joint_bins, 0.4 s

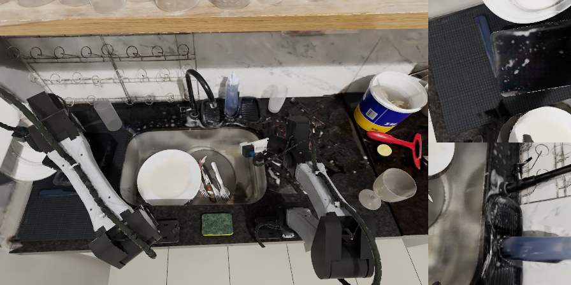R joints -1 56 27 -9 -42 -91, 275 -120 166, 60 66 -45, 59 1 80, 84. L joints 36 64 79 -80 -20 -34, 146 408 282, 12 51 -85, 97 -25 -1, 29. Camera -163 16 872, 51 -2 -86, -4 -100 0

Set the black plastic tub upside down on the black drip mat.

127 127 128 126 129 129 232 128 128 128 128 128 128 82
